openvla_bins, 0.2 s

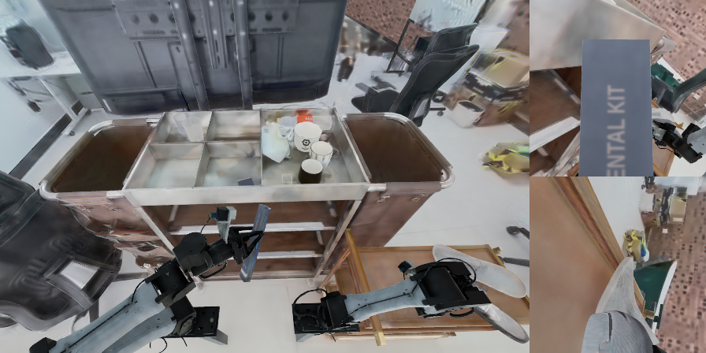R 659 370 828, 57 -29 77, 24 -83 -50, 32. L -23 162 610, 84 -34 41, 49 16 -86, 34. Camera 958, -2 -66 -75

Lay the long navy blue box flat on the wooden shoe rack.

128 133 133 129 128 127 0 128 128 128 128 128 128 0
